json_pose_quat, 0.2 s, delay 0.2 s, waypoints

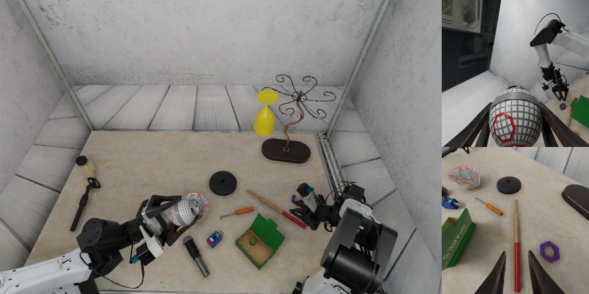R 297 -330 90, 49 64 -59, 80 -60 2, 35. L 146 16 352, 21 -90 38, -39 -44 -81, 64. Camera -131 -80 895, 66 2 -75, 2 -100 -1
{"right": {"position": [0.297, -0.330, 0.090], "rotation": [0.195, -0.796, -0.402, -0.408], "gripper": 0.035}, "left": {"position": [0.146, 0.016, 0.352], "rotation": [0.110, 0.197, -0.519, 0.824], "gripper": 0.064}}

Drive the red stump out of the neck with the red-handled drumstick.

{"right": {"position": [0.292, -0.336, 0.076], "rotation": [0.200, -0.801, -0.392, -0.407], "gripper": 0.036}, "left": {"rotation": [0.106, 0.197, -0.519, 0.825], "gripper": 0.054}}
